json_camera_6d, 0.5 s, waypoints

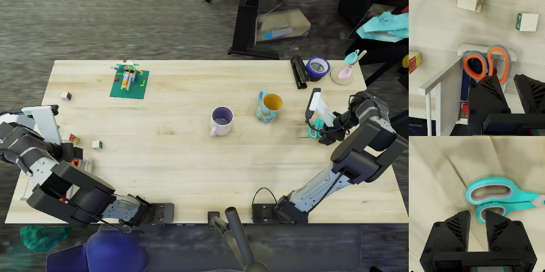R 502 4 910, -7 34 94, 41 -85 34, 23. L -484 75 778, -9 19 98, 99 -8 10, 24. Camera 863, 0 -36 -93
{"right": {"position": [0.502, 0.004, 0.910], "rotation": [-0.909, -0.409, 0.079, 0.410, -0.847, 0.337], "gripper": 0.023}, "left": {"position": [-0.484, 0.075, 0.778], "rotation": [-0.101, -0.978, 0.180, 0.991, -0.083, 0.105], "gripper": 0.024}}

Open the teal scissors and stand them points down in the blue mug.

{"right": {"position": [0.502, 0.005, 0.911], "rotation": [-0.909, -0.409, 0.079, 0.410, -0.847, 0.337], "gripper": 0.015}, "left": {"position": [-0.484, 0.075, 0.778], "rotation": [-0.103, -0.978, 0.180, 0.991, -0.085, 0.105], "gripper": 0.023}}
